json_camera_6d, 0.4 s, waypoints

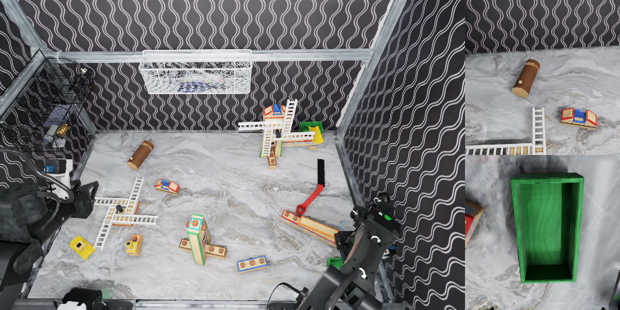R 332 310 780, 0 63 78, 2 78 -63, 65. L -378 78 676, 10 -44 89, 99 6 -8, 45. Camera 914, -1 -62 -79
{"right": {"position": [0.332, 0.310, 0.780], "rotation": [1.000, -0.016, 0.010, 0.019, 0.778, -0.628], "gripper": 0.065}, "left": {"position": [-0.378, 0.078, 0.676], "rotation": [0.020, -0.894, -0.448, 0.995, 0.063, -0.082], "gripper": 0.045}}

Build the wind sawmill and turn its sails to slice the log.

{"right": {"position": [0.334, 0.324, 0.794], "rotation": [0.998, -0.048, 0.027, 0.054, 0.783, -0.620], "gripper": 0.066}, "left": {"position": [-0.378, 0.078, 0.676], "rotation": [0.020, -0.894, -0.449, 0.995, 0.064, -0.082], "gripper": 0.046}}
